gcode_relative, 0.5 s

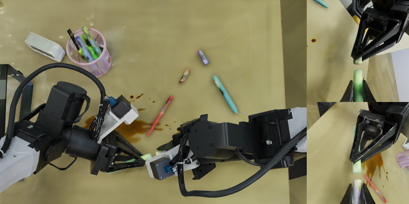R 122 4 103, 27 72 -64, 93 -3 36, 14. L 128 59 99, -50 -76 -41, -66 2 75, 13. Camera 5 2 873, 28 -1 -96, -32 -94 -8

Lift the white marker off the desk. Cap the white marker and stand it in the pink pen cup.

T1 G91 G1 X0.1 Y0.2 Z0.4 A0.0 B0.0 C0.0 S0.0
T2 G91 G1 X0.1 Y-2.6 Z0.2 A0.1 B0.1 C0.0 S0.0
